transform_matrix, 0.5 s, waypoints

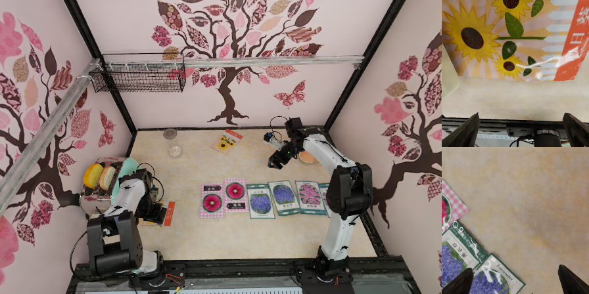R 436 -190 121, 25 32 -92, 76 -65 -2, 93. L 174 356 65, -21 9 -97, -8 -99 -7, 94. Camera -119 67 888, 64 -1 -77, -2 -100 -1
right matrix: 0.597 0.763 0.247 0.436 0.695 -0.646 0.316 -0.190 0.401 -0.017 -0.916 0.121; gripper: 0.093
left matrix: 0.975 -0.076 -0.211 0.174 -0.058 -0.994 0.088 0.356 -0.217 -0.073 -0.974 0.065; gripper: 0.094

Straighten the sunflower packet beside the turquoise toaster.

right matrix: 0.596 0.763 0.250 0.435 0.696 -0.646 0.312 -0.190 0.400 -0.012 -0.917 0.121; gripper: 0.094
left matrix: 0.973 -0.069 -0.221 0.175 -0.053 -0.995 0.079 0.355 -0.226 -0.065 -0.972 0.059
